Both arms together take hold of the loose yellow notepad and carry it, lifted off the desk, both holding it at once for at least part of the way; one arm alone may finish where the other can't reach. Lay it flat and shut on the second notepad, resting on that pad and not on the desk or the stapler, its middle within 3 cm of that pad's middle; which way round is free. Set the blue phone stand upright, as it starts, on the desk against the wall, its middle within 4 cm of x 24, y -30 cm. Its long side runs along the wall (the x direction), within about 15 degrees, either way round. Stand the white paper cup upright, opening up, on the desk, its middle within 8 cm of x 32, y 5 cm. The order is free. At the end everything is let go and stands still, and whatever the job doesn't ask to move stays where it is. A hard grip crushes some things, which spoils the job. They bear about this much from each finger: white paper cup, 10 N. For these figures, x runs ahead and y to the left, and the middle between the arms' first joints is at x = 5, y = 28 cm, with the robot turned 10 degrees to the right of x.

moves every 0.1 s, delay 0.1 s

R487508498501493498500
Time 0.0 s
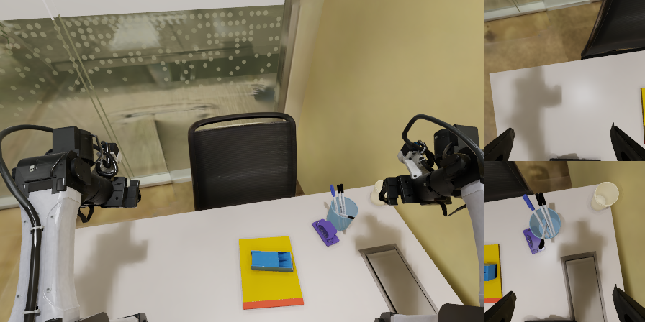C545 R602633348500590544600499501092 L424630345501588548600499502092

R475516496501486497500
R476512496502487497500
R474508495504484496500
R470510495506482495500
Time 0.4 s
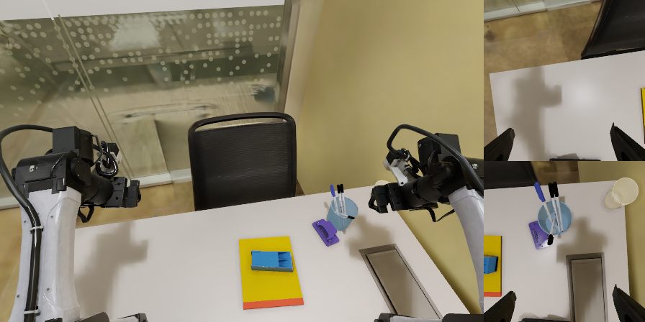C545 R596639347496591542599499512092 L424630345501588548600499502092

R476508495504485496500
R476509495504485495500
R472511497505483495500
R466516494505479494500
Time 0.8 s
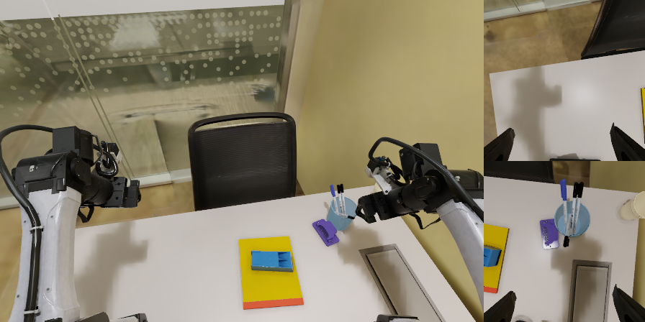C545 R587644346492590544596495528092 L424630345501588548600499502092

R466516493504479494500
R466516493505479494500
R467516494505480494500
R467516493505480494500
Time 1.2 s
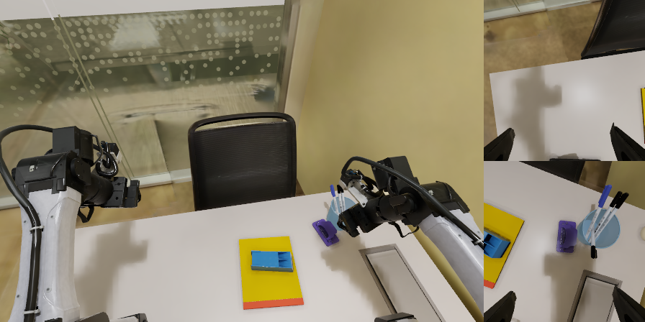C545 R574651344486589543586490550092 L424630345501588548600499502092

R468515494505481494500
R467516494505481494500
R467516494506481495500
R466517493506480495500
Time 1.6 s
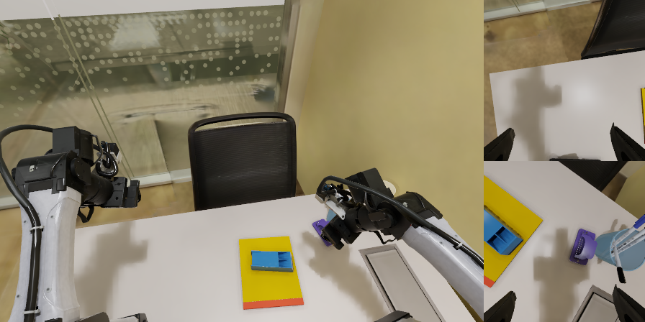C545 R562658342481589542573484567092 L424630345501588548600499502092

R466518492505480494500
R477511495504486495500
R477513496504487495495
R472516497505485495495
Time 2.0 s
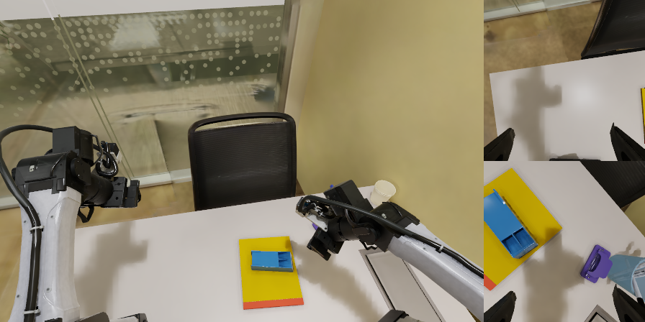C545 R552664339476588541558479579091 L424630345501588548600499502092

R476514496504487495500
R476517494503486495500
R471517495505485495500
R473516495504486495500
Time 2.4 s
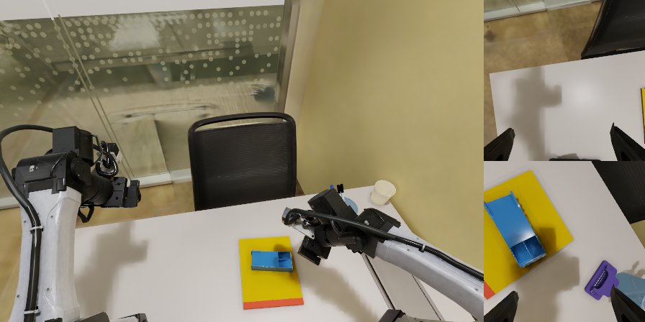C545 R543669338473588540545474586088 L424630345501588548600499502092

R473518494503485494500
R473516495504485495500
R473516494504485495500
R483511496503490496500
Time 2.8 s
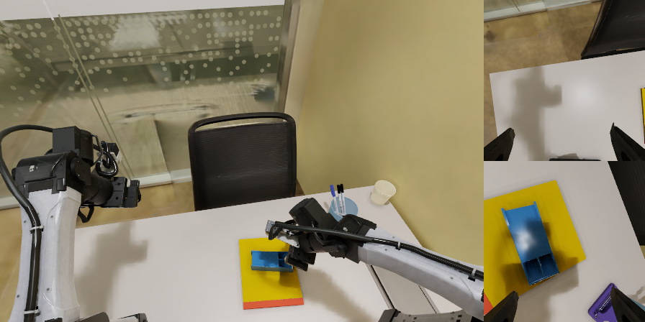C545 R534675336471588538529470591088 L424630345501588548600499502092

R486508497503492497494
R486507498504492498494
R485508497503492498500
R487508497502492497500
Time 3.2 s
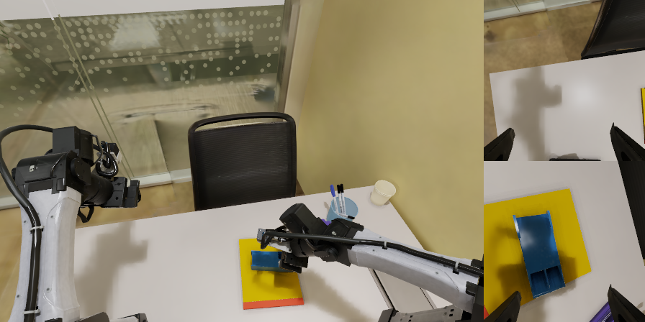C545 R529678335470588537521468592082 L424630345501588548600499502092

R489506498502493497500
R489504499503494498500
R488502499503495499500
R488502499503495499500
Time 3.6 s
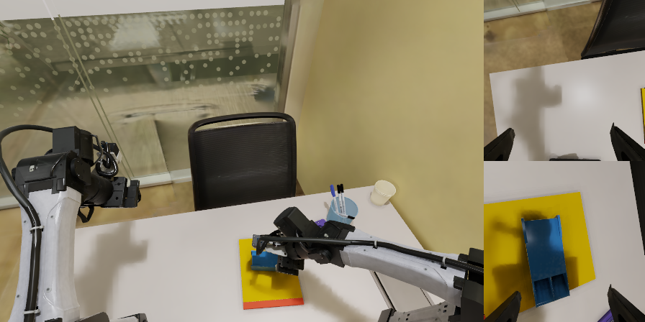C545 R526681334470589536514467593082 L424630345501588548600499502092

R489502499503495499500
R491500500503496500500
R493499501502497500500
R495499501
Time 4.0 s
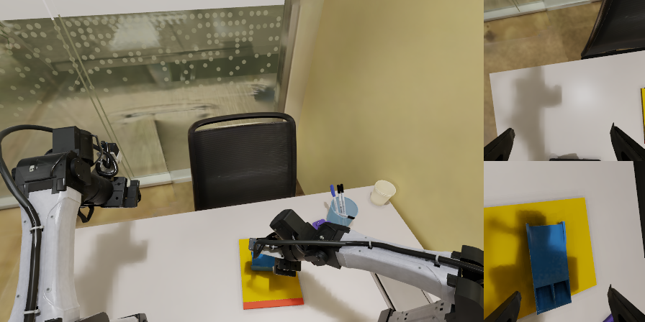C545 R524682333470588535511466593082 L424630345501588548600499502092

R495499501
R495497501
R495497501
R495497501
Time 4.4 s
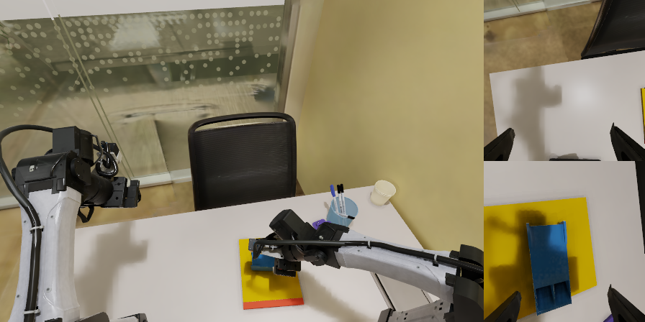C545 R524683333470589535510466594082 L424630345501588548600499502092

R496497501
R497497501
R498497502
R498497502
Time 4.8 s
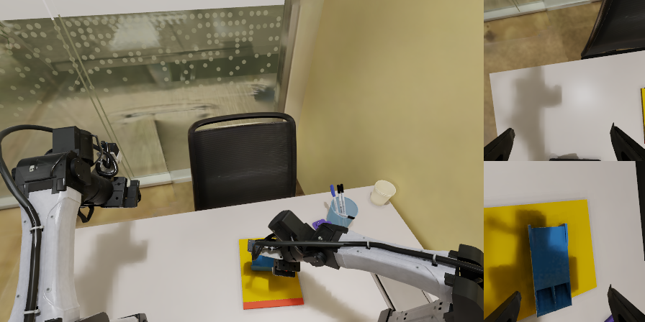C545 R524683333470588536509465593082 L424630345501588548600499502092

R498497502
R498497501
R498497501
R499497501
R499498501
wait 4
R500513500497500497500
R499527500495501493500
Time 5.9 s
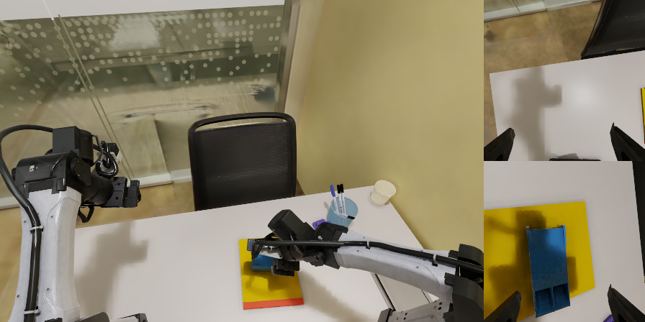C545 R523682333469588536509465593082 L424630345501588548600499502092

R499537499492501490500
R500538498492501489500
R500529499493501492500
R501524499495501493500
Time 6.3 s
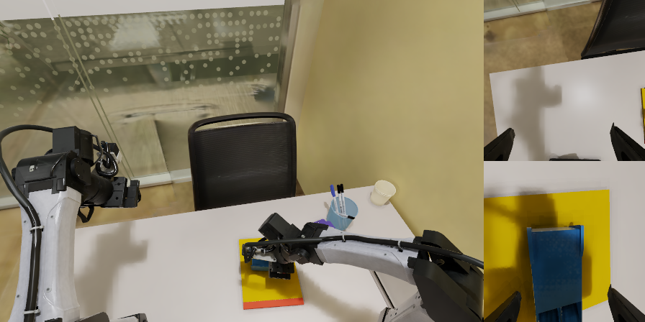C545 R523693334479593529505472596082 L424630345501588548600499502092

R502514498496501496495
R503508498498501497495
R502503498499501499494
R502502498499501499494
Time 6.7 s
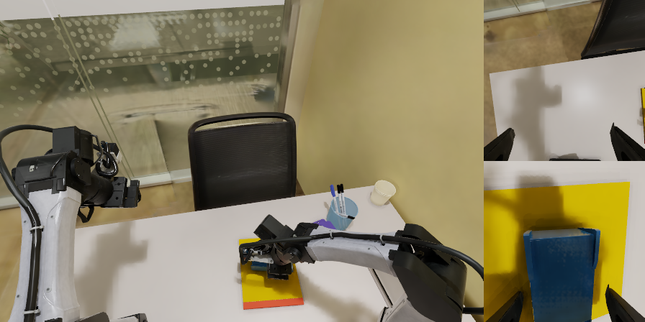C545 R522697334483595526504474597077 L424630345501588548600499502092

R503503498499501499494
R502502498499501499494
R502503498499501499494
R502502498499501499494
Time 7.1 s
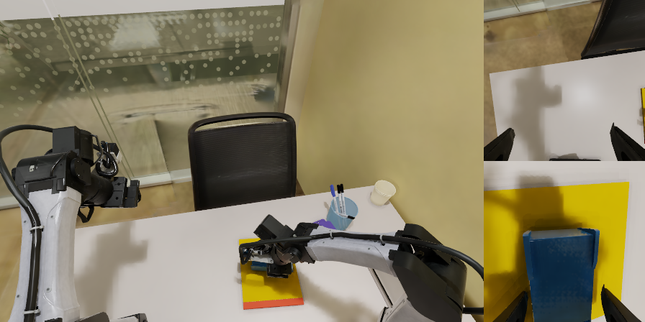C545 R522698334483595526505474597068 L424630345501588548600499502092

R502502498499501499494
R502501499499500499494
R501501500500500500494
R500500500500500500494
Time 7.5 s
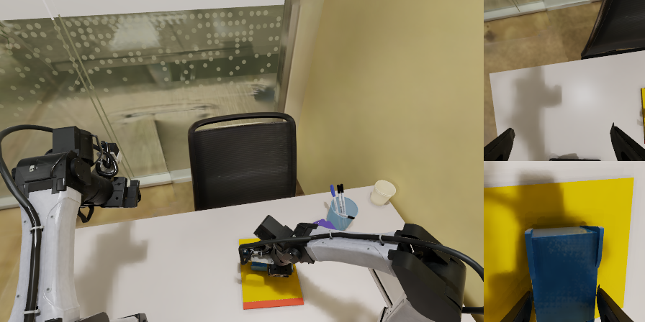C545 R523698333484595525505475597059 L424630345501588548600499502092

R500500500500500500494
R500500500500500500494
R500500500500500500495
R500500500500500500495
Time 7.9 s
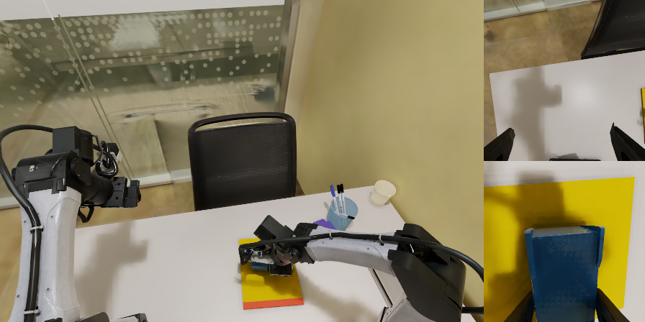C545 R523698333484595525505475597056 L424630345501588548600499502092

R500486501503500504507
R499471501506500508500
R499456501509500512500
R500446500511500515500
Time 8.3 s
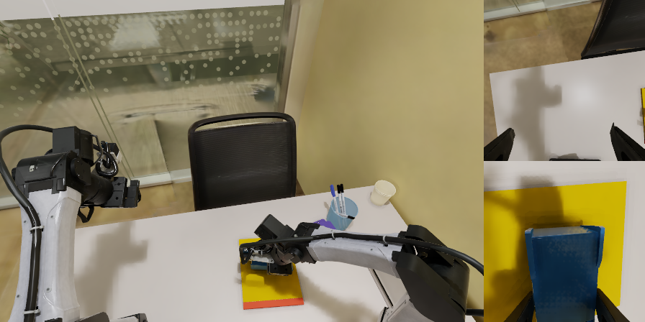C545 R522694334481594528506473596056 L424630345501588548600499502092

R503464498508500510500
R506485496503500504500
R507501495
R506503495
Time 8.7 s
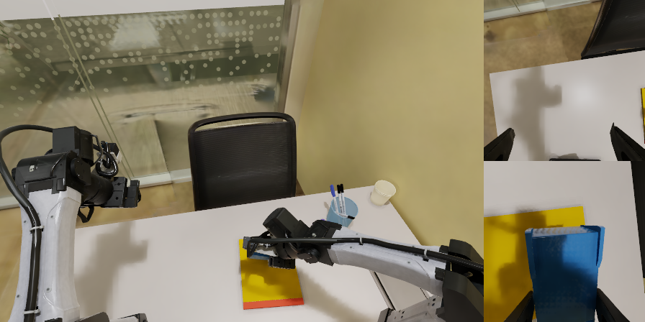C545 R521682335470588536510465593056 L424630345501588548600499502092

R506502496
R506502496
R504500497
R502498498
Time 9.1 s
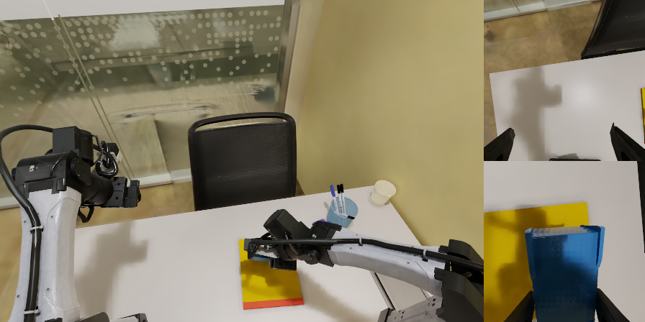C545 R522684334471589535509466594056 L424630345501588548600499502092

R501497499
hold
hold
hold
